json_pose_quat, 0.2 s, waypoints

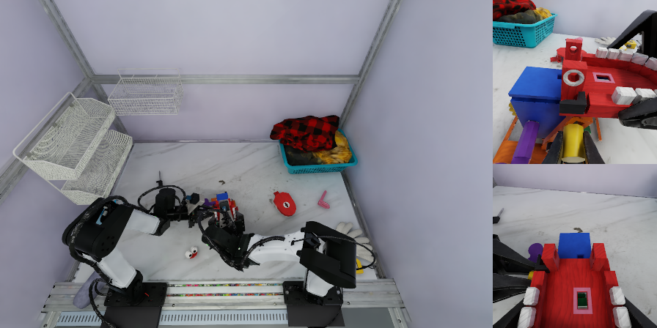R 243 3 125, 87 18 -45, 20 -98 0, 80. L 275 64 90, 17 -95 -27, -98 -20 6, 17. Camera -105 -70 883, 62 -1 -79, -1 -100 1
{"right": {"position": [0.243, 0.003, 0.125], "rotation": [0.054, -0.847, -0.087, -0.522], "gripper": 0.080}, "left": {"position": [0.275, 0.064, 0.090], "rotation": [0.402, 0.626, -0.491, 0.453], "gripper": 0.017}}

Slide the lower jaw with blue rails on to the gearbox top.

{"right": {"position": [0.248, 0.004, 0.127], "rotation": [0.050, -0.846, -0.083, -0.524], "gripper": 0.038}, "left": {"position": [0.268, 0.063, 0.089], "rotation": [0.408, 0.621, -0.495, 0.450], "gripper": 0.000}}
